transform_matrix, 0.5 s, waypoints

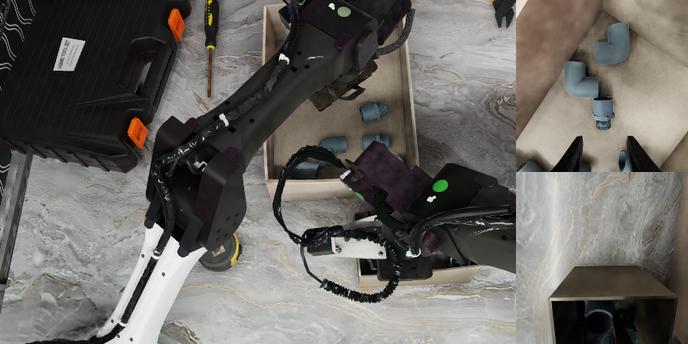R 187 -41 75, 2 25 -97, 99 10 4, 23. L 450 35 75, 31 18 -93, 60 -80 5, 45. Camera -1 -5 868, 35 16 -92, 6 -99 -15
right matrix: -0.111 0.994 0.017 0.187 0.964 0.103 0.245 -0.041 0.242 0.043 -0.969 0.075; gripper: 0.023
left matrix: 0.736 0.601 0.313 0.450 0.577 -0.798 0.176 0.035 0.355 0.051 -0.933 0.075; gripper: 0.045

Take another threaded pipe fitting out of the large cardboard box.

right matrix: -0.091 0.995 -0.035 0.192 0.980 0.096 0.175 -0.035 0.177 -0.018 -0.984 0.046; gripper: 0.012
left matrix: 0.748 0.609 0.265 0.454 0.573 -0.793 0.205 0.038 0.335 -0.002 -0.942 0.026
